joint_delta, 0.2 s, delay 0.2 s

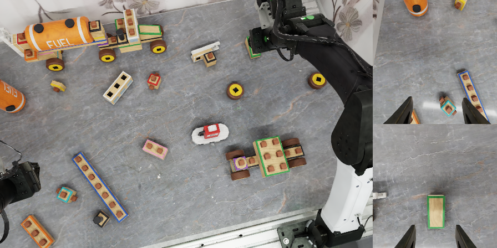R joints 0 128 103 -35 0 -2, 549 -301 74, 49 1 -87, 3 -100 1, 51. L joints 11 70 54 -44 3 5, 297 359 156, 50 5 -87, 10 -99 0, 65. Camera 162 7 759, 26 -6 -96, -22 -98 0

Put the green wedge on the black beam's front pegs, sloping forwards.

R499530498540493498501 L500500500500500500501
